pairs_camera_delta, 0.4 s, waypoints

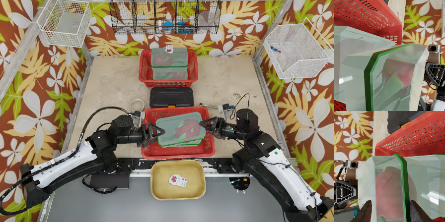R 163 64 773, -81 -13 57, 47 41 78, 47. L -34 106 768, 88 3 47, 42 -51 -75, 71. Camera 887, -1 -49 -87

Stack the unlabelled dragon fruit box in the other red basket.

R: position x=+3 y=-1 z=+2 rotation rx=+0.0 ry=+1.3 rz=+0.7 grip=-3 | L: position x=-3 y=-20 z=+6 rotation rx=+2.8 ry=-2.5 rz=-5.3 grip=-14
